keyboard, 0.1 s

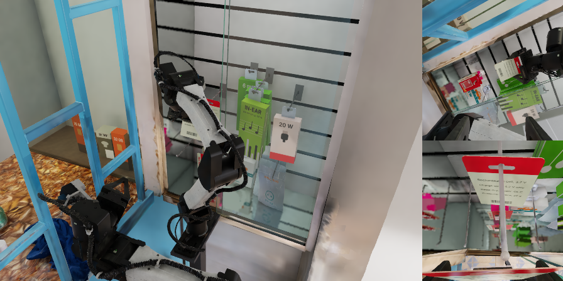R -54 511 964, 25 70 67, 91 7 -41, 79. L -228 547 649, 16 -3 99, 43 -90 -10, 55. Camera 847, 0 53 85, 100 0 0

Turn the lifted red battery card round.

R> x11 L> x1
